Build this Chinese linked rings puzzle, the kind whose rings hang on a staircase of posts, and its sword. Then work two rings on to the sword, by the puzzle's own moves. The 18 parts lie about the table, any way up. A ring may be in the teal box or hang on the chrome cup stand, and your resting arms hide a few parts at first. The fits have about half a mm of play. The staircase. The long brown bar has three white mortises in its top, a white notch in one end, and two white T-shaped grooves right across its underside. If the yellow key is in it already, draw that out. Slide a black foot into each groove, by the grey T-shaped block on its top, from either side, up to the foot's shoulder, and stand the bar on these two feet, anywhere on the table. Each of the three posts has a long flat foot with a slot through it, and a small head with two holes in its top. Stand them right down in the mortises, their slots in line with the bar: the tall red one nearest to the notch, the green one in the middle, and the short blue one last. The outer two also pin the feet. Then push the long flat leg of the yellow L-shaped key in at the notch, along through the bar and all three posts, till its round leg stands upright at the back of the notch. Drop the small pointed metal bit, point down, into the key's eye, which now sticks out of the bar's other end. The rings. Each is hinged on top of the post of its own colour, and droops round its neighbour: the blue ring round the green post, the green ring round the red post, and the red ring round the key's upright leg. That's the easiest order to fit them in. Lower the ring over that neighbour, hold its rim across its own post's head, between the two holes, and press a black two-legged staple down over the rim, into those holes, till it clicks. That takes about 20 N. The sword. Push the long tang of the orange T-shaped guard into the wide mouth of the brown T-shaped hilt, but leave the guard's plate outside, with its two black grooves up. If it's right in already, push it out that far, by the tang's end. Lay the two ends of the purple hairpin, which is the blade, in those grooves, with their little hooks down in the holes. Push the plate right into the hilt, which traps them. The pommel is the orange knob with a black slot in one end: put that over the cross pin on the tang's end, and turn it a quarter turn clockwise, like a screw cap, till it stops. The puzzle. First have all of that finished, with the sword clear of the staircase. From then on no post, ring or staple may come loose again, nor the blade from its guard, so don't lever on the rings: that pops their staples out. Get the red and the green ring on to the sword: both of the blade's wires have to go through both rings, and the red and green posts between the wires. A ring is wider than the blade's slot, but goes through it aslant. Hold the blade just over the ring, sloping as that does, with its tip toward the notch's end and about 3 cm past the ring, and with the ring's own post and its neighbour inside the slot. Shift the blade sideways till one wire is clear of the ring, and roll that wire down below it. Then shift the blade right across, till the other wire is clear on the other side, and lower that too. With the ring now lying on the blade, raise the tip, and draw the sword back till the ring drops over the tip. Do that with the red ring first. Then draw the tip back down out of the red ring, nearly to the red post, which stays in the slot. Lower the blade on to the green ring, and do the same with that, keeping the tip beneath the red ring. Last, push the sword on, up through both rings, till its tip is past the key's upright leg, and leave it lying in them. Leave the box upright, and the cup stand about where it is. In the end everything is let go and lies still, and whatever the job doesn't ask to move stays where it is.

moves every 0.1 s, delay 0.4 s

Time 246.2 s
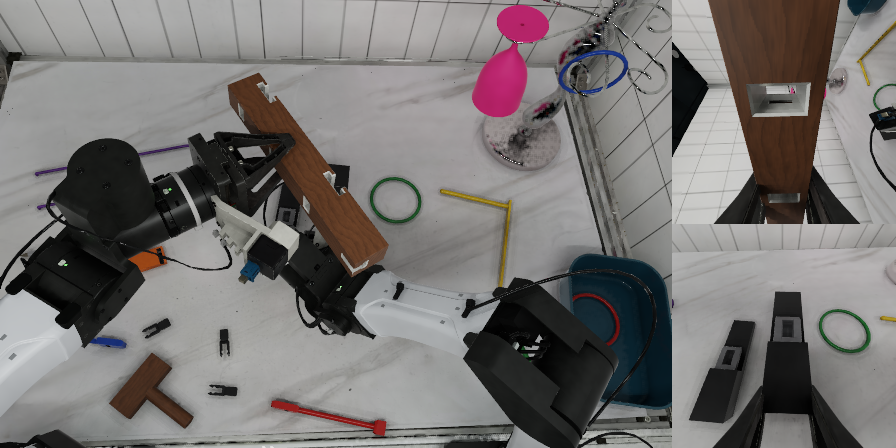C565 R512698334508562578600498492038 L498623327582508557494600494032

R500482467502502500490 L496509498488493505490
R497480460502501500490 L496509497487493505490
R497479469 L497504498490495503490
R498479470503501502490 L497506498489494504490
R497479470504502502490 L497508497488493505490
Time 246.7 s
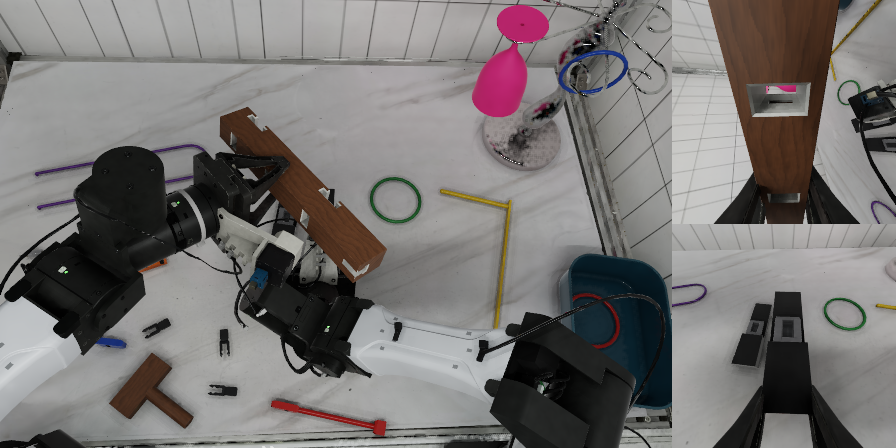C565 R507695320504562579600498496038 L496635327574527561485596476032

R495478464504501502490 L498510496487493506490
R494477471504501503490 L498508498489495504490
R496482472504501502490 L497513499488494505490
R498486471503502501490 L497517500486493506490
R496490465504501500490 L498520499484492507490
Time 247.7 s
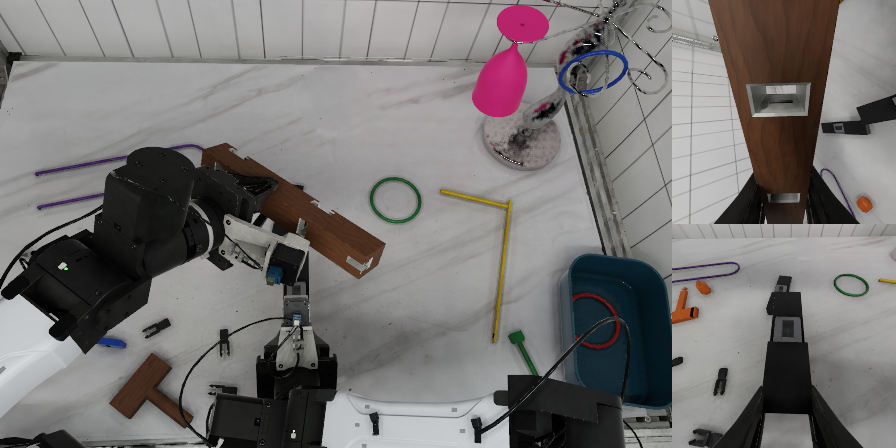C565 R499693290496562578600502504038 L492644325559551562479584451032

R502488505503500498490 L491539493475487513490
R503489503503500497490 L489540492474486514490
R504489503503500497490 L489539491474486514490
R503489503503500497490 L488539490474486514490
R503489503503500498490 L487539488474486515490
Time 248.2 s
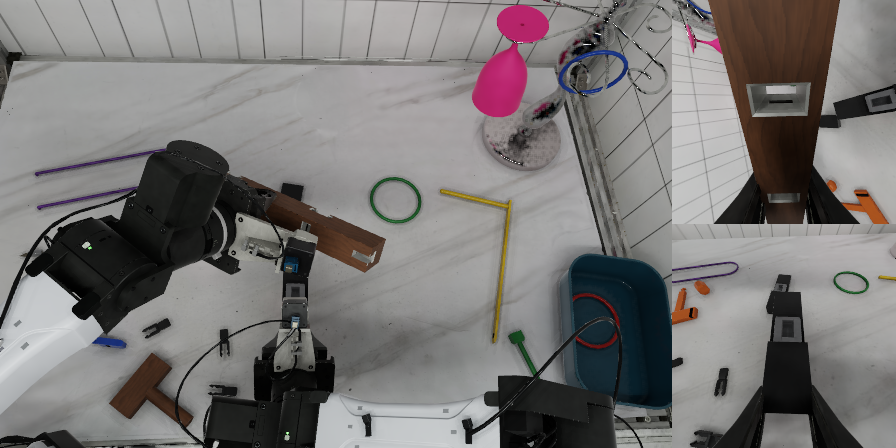C565 R499693292498562578600502501038 L491653325546568557478571433032

R502491502 L486540486473487516490
R502493501 L486540484472487516490
R502495500 L484541482472487516490
R501496500 L483539481473487516490
R500497500 L482535480474488516490
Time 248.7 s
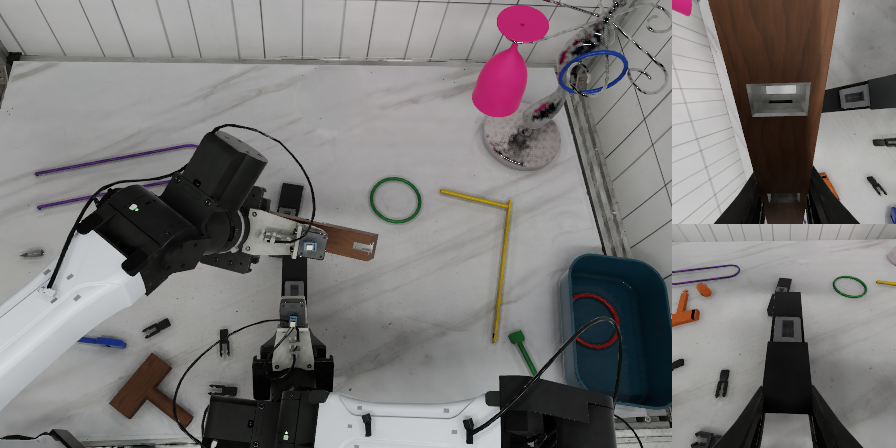C565 R499692292499561579600500501038 L488665325528586543483548414032

R499497500 L482530480476490514490
L484522481481493512490
L483519480482494511490
L483517481483494511490
L484518481482494511490
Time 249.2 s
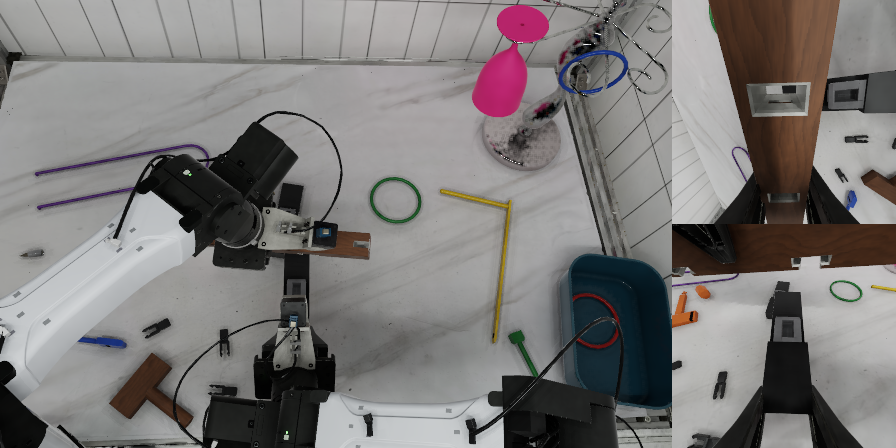C565 R499691293499560580600499501038 L487677324513596524491525404032

L483520481482494511490
L482521480481495511490
L482520479481495511490
L483516479482496510490
L485513478484497509490
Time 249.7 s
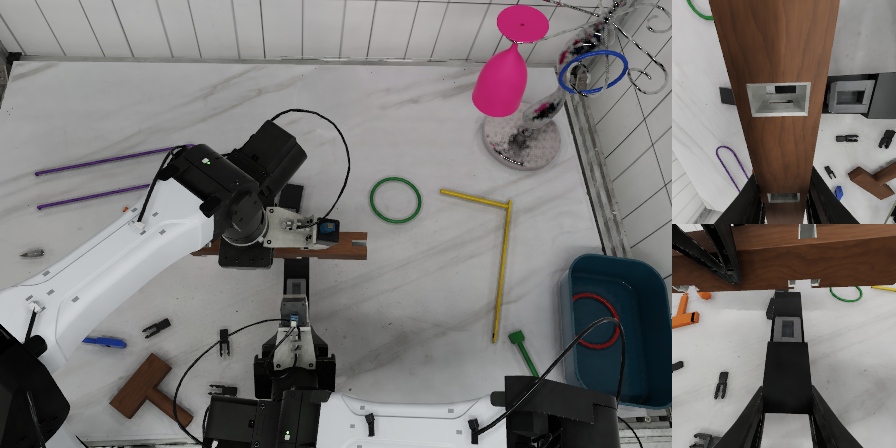C565 R499690293499560580600500501038 L486681324508598517496517402032

L486510478485498508490
L486509478486498508490
L486509478486498508490
L486510478486499508490
L486509479487499507490
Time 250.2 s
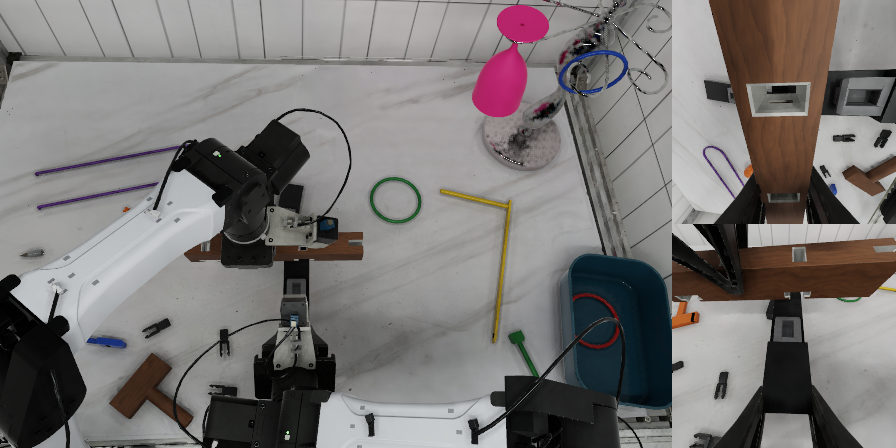C565 R499690293499560580600500501038 L484684324504599511499511401032

L486507480489499507490
L487502483491500506490
L489501486493500505490
L491501489495500504490
L494501493497500503490
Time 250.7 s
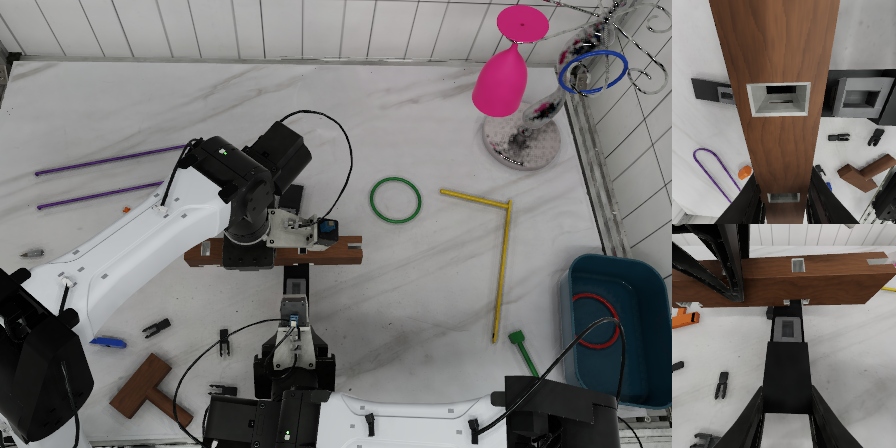C565 R499690293499560580600500501038 L484686323502600506500506400032

L496501496
L498501498
hold
hold
R501500501500498499490
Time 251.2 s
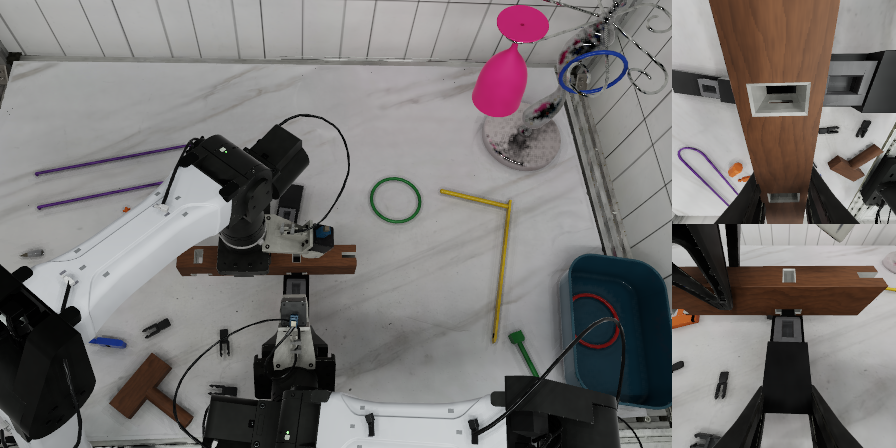C565 R499690293499560580600500501038 L482686319498600500501500400032

R502500501501497499490
R503500502501496498490
R503500502501495499490
R502500502501496499490
R501500502501497500490
R500500502
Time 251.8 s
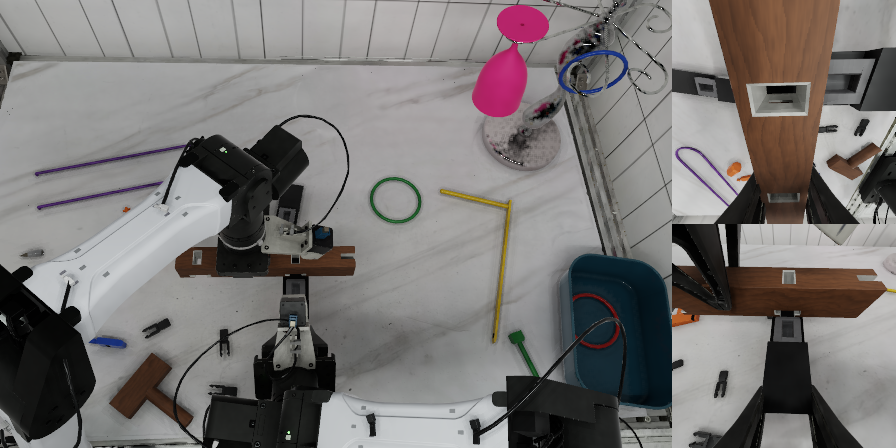C565 R499690292499560580600499503038 L482686319498600500501500400032

R500500502
R500500502
hold
hold
hold
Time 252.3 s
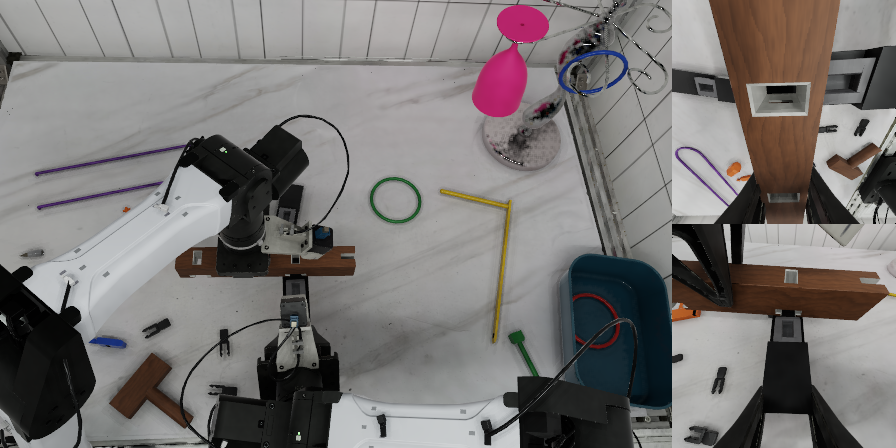C565 R500690292496560580600497507038 L482686319498600500501500400032

hold
hold
R501499502
R501499503501501500490
R502499504
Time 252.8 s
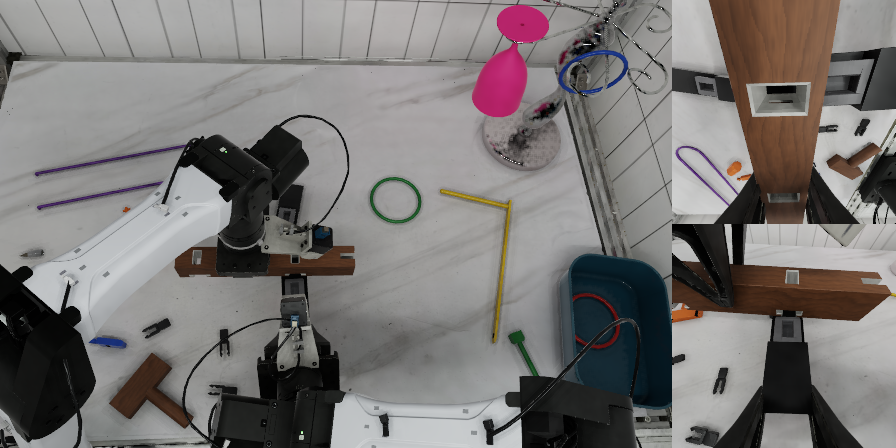C565 R500690293495560580600498508038 L481686319498600500501500400032

R501498505501502500490
R501498504 L499501498
R501499503 L498501498
R500499502 L498501498
L498501498
L498501497
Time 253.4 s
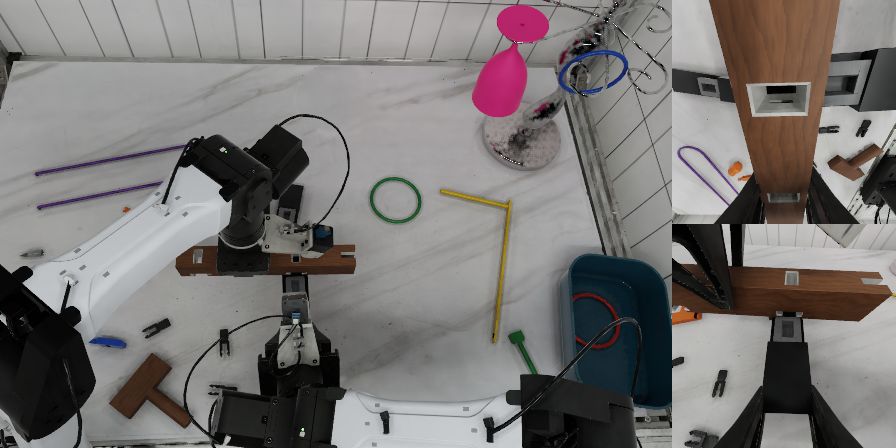C565 R500690294495560580600499507038 L482686319498600501501501400032

L498501498
R500499501 L498500498
R500498502 L499500498
R500498502 L499500498
R500498502 L499500498
R500498502 L498500498
R500498502 L498500498
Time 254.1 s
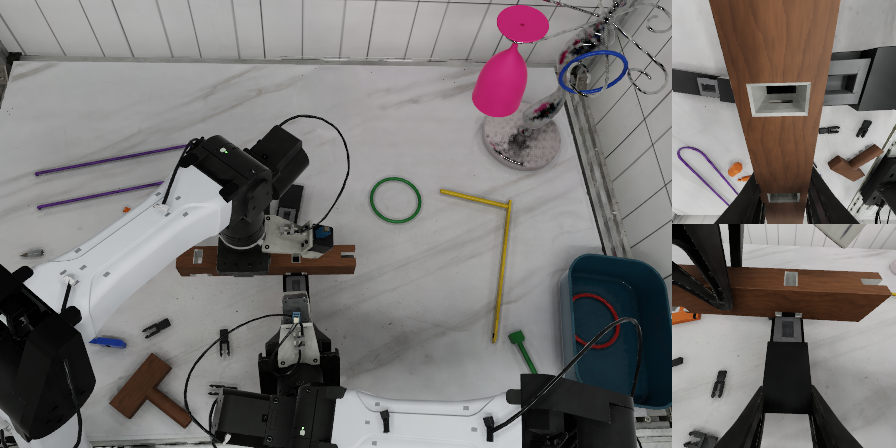C565 R500691294496560580600498507038 L482686319498600501501501400032

R499498502 L498500499
R499499502 L498500499
R499499501 L498500499
L498500499
L498500499
L498500499
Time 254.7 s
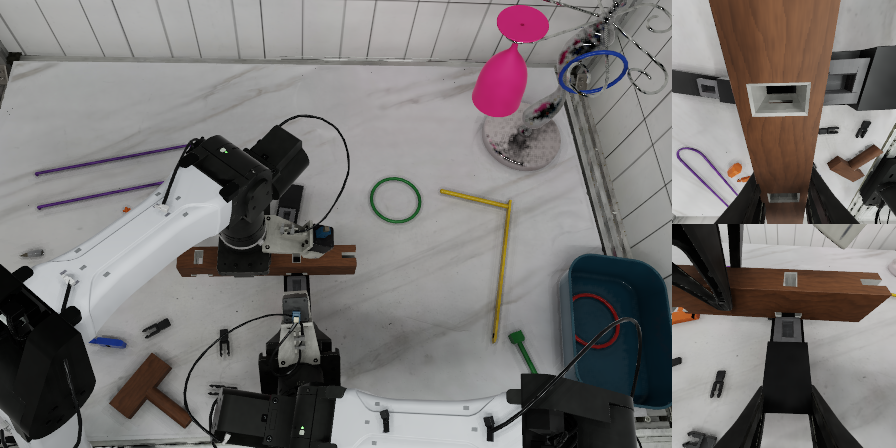C565 R500690294496560580600498506038 L482686319499600500501500400032

L499500498
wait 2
R500498501
R500498502
R500498503
R500498503
R499498504501501500490
R499498504
R499498505
R500498505501502501490
R500497506
R500497507
R500497507
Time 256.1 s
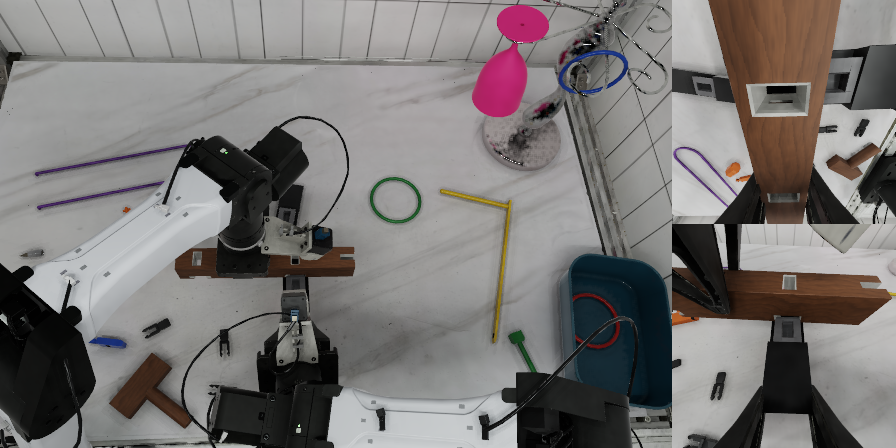C565 R500691294497560580600498506038 L481687319498600499501500400032

R500498507501502501490
R500498506
R500498505
R500498504
R501498504
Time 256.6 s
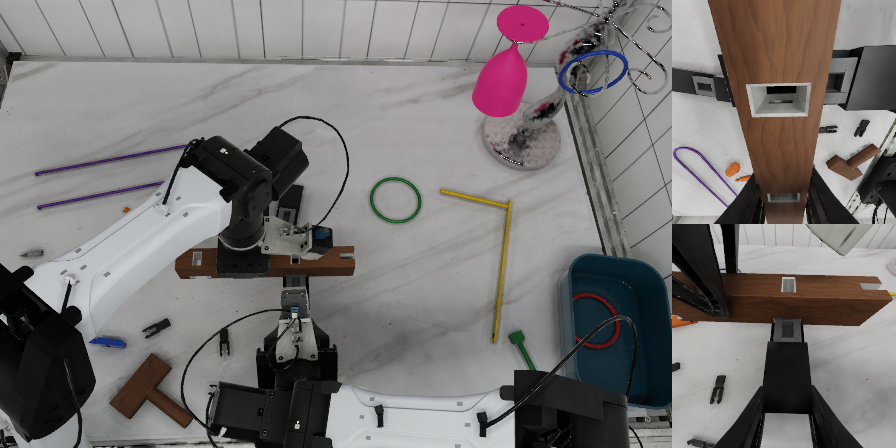C565 R500691295497560580600499504038 L481687319498600500502500400032

R500498503
R501498502
R501498502
hold
hold
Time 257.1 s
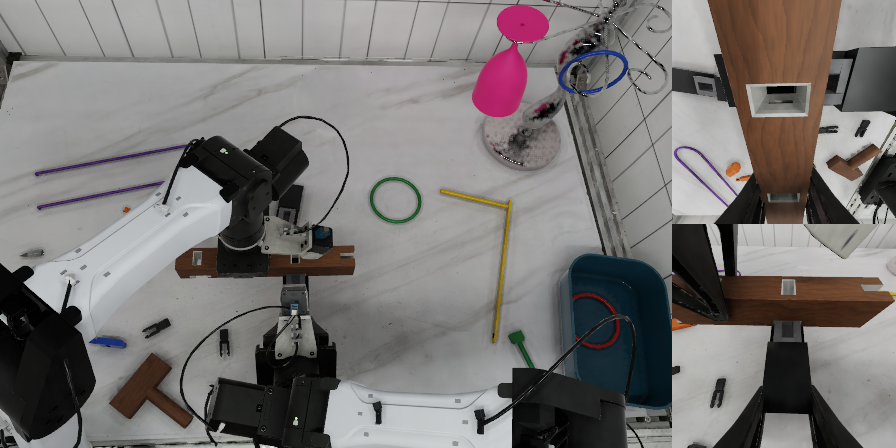C565 R499691296498560580600499503038 L481687319498600500502500400032

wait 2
R500499502500500501490
R500499503500500502490
R500499504
R500500504500500501490
R500501503500500499490
R500501503500500498490
R500501504
R500501505500500497490
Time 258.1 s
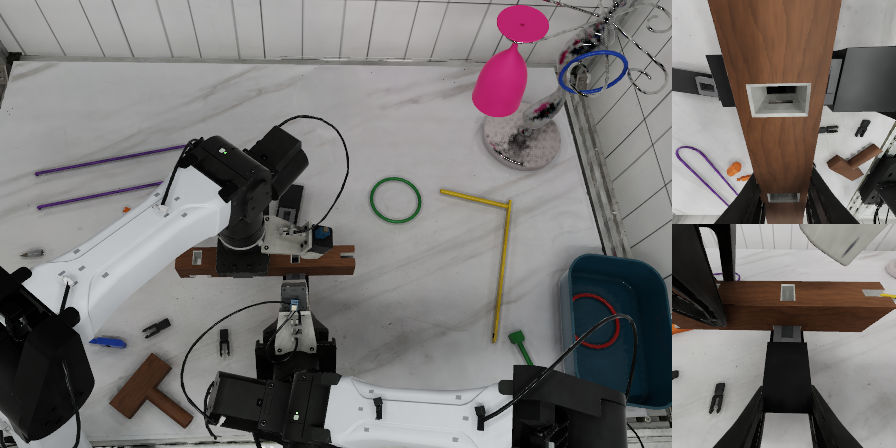C565 R499690298498559581600499503038 L481686319498600500501501400032

R500501506500499499490
R500501506500499500490
R501502506500499502490 L499501498
R500502506500499504490 L499501497
R500502506500500503490 L500501496
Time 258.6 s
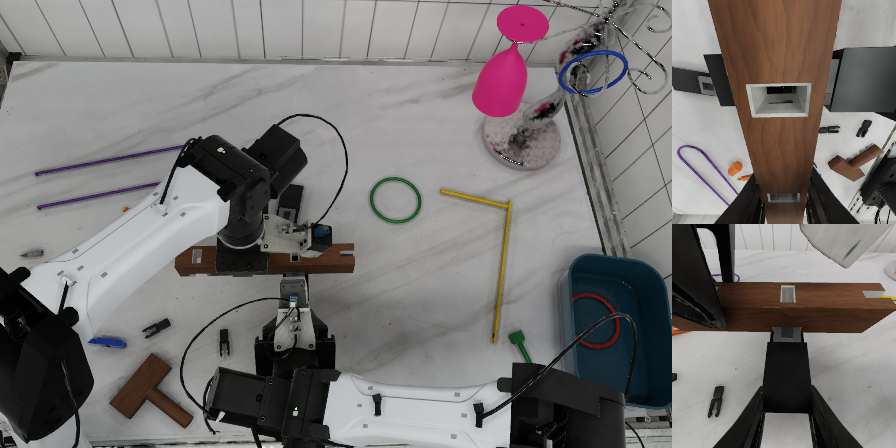C565 R499690299499559581600498503038 L481686320498600501502501400032

R502502506 L501501495497501500490
R503501507499500500490 L502501494497502500490
R502501508499500498490 L502501494497502500490
R503502508 L502501493497502500490
R503502509499500498490 L502501492497502500490
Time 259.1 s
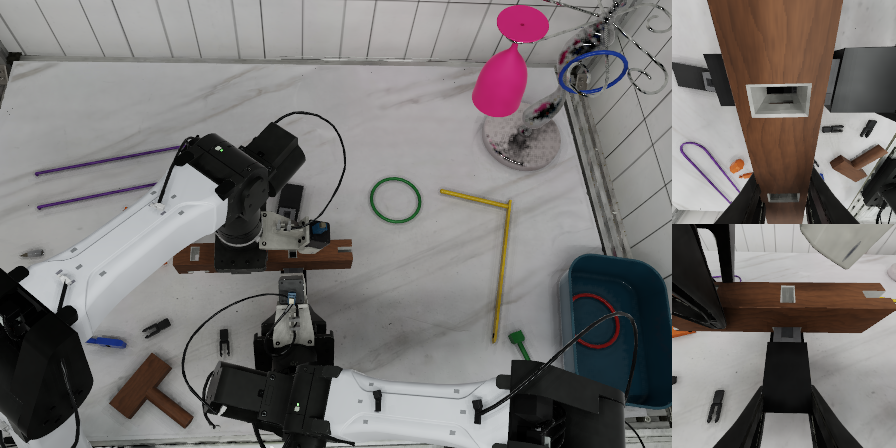C565 R499690300498558581600499504038 L480686321498600503503503400032

R502502509499500499490 L502501492496502500490
R502502510499500501490 L502501491496502500490
R502502509 L502501490496502501490
R502503508 L503502489496503501490
R502503506 L503502488496503501490
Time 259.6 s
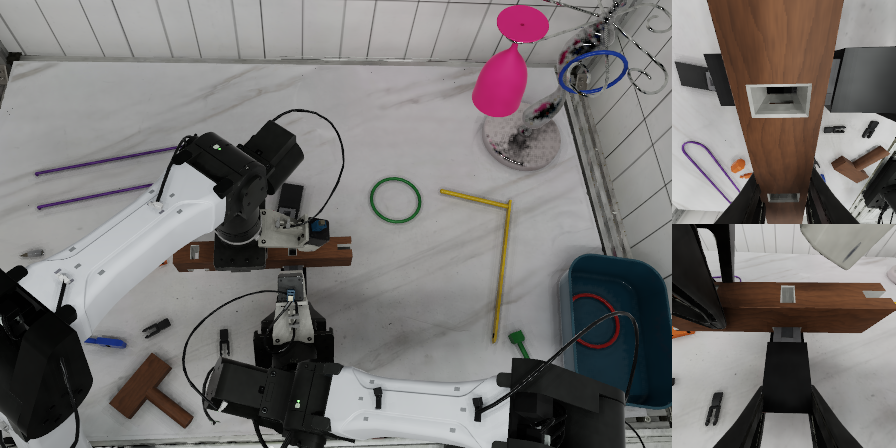C565 R499690301498558582600498504038 L480686322498600503504503400032

R502503506 L503502488495503501490
R502503506 L503502488495503501490
R502503506 L503502488495503501490
R502503506 L503502488495503501490
R502503505 L503502487495503501490
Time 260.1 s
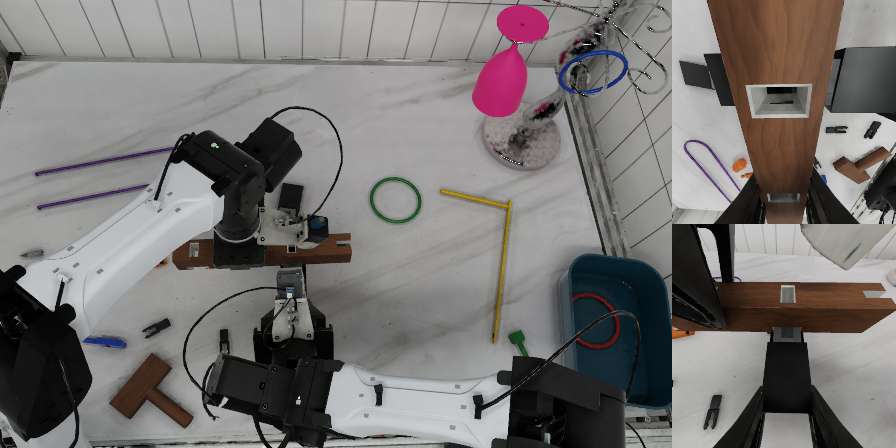C565 R498690302498557582600497505038 L480686322499600504504504400032

R502503505499501502516 L503502487495503501490
R502503505499501502516 L503503487495503501490
R502505503498500502512 L503503488495503500490
R499514492492496500500 L506501498
R499517488490495498500 L505500503501499497490
R500518487490495498500 L506499506502499497490
R500518488490495498500 L505499507502499497490
R499517488491495498500 L505499507502499497490
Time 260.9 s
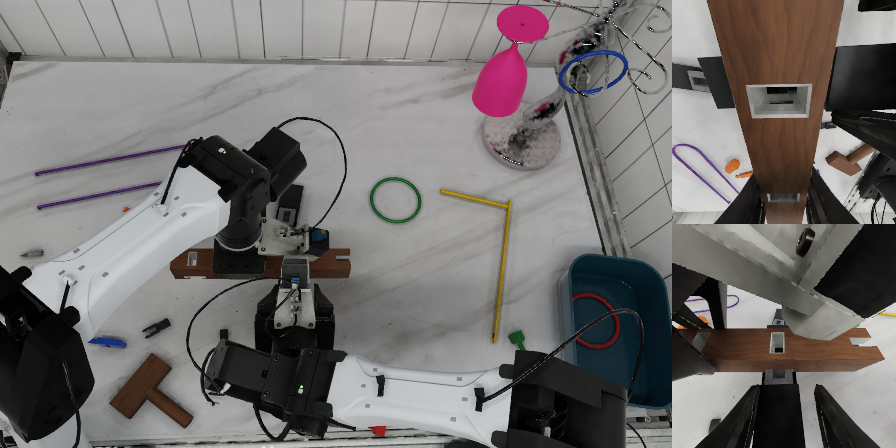C565 R499686307500551586600501500052 L480687318495600499501499400032

R498516480491496498500 L505498507503499498490
R498514474492497499500 L504497507504499498490
R498512475494498499500 L504496507504499498490
R498509477496499500500 L503496507504499498490
R498507481497500502500 L502496506503499499490
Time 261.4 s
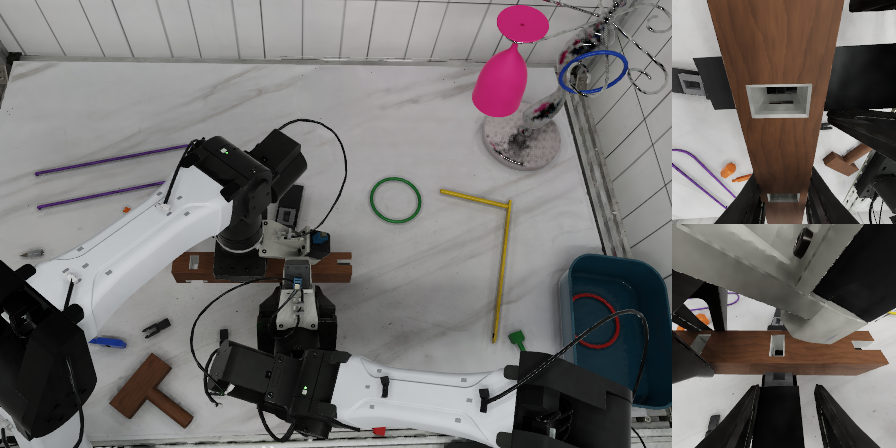C565 R500687306499553585600500501052 L480687317496600496500496400032

R498505483497500502500 L502496504
R497504485498500503500 L502496503
R497504487498500503500 L502496502
R495498490499500502460 L502497502
R493493493500499501460 L502498501
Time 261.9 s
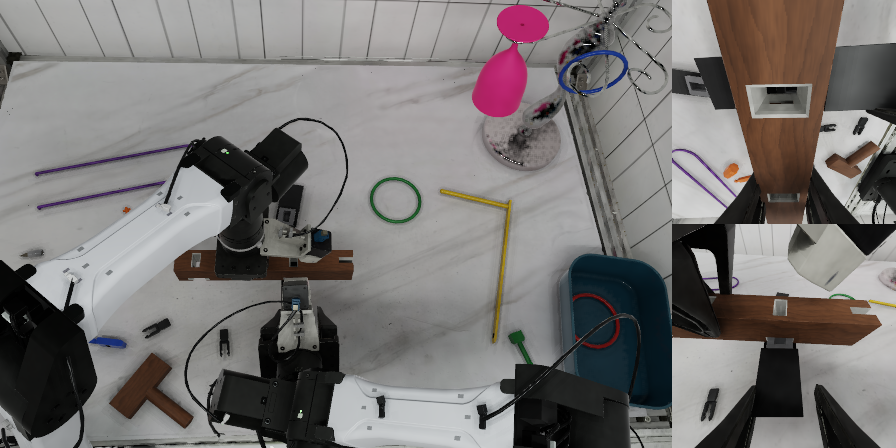C565 R501690298499556583600497503053 L481687318497600498500498400032

R495493496500499499463 L499498501
R494494496500499500463 L498498502
R494495496500499501463 L497499502
R494496496 L497500502
R494496496 L497500502
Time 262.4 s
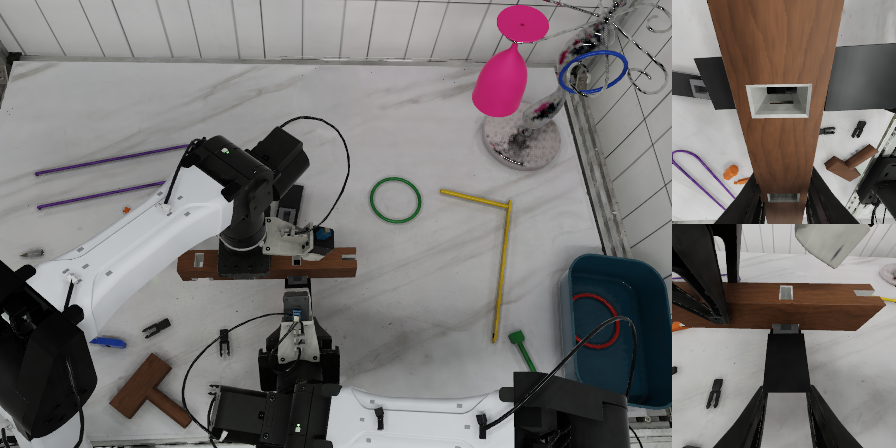C565 R501690295499557582600497503038 L482687318499600498501498400032

R494496496 L497500502
R494496497 L498500502
R495496498 L498500502
R496497499 L498501502
R496497499 L498501503
R497497500 L499501503
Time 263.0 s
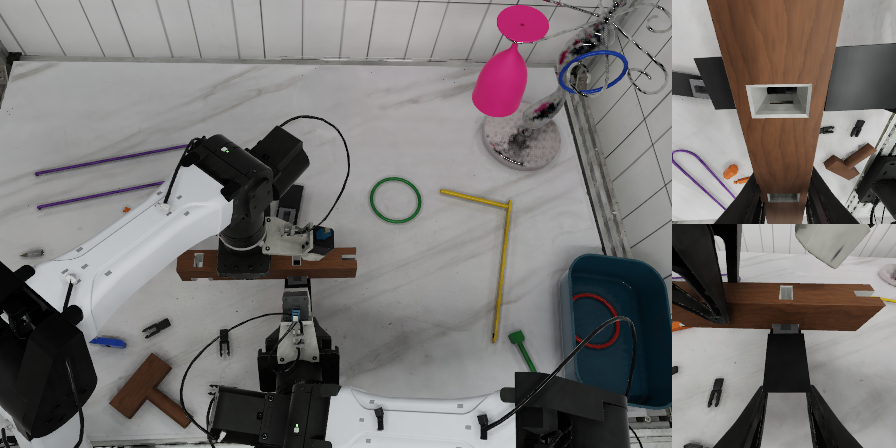C565 R500689295499557582600497503038 L482686318499600497501497400032

R497497500 L499501503
R497498500 L499501503
R497498500 L499501503
R497498500 L499501503
R497498500 L499502503
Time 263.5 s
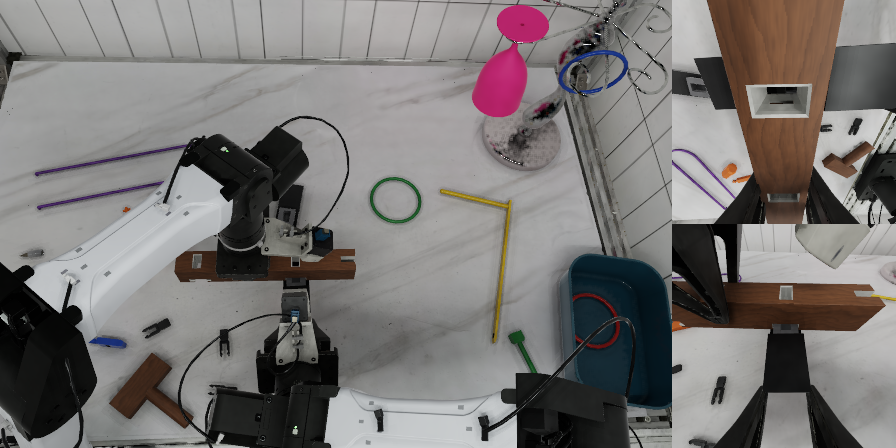C565 R500689295498558582600498503038 L481686317498600497501497400032

R498499500 L500502503
R498499500 L500502503
L500502503
L500502503
L500502503
L500502503
L500502502
L501502502
L501501503
L501501503
R501498500 L501501503
R502497500501501500490 L501501503
R502497503 L501501503
R502497505 L501501503
R501498508 L501501503
R502498510 L501501503
R501498512 L501501502
R502498514 L501501501
R501498514
R501498515 L501501498
R502499516 L501502497
R502499517 L501502496
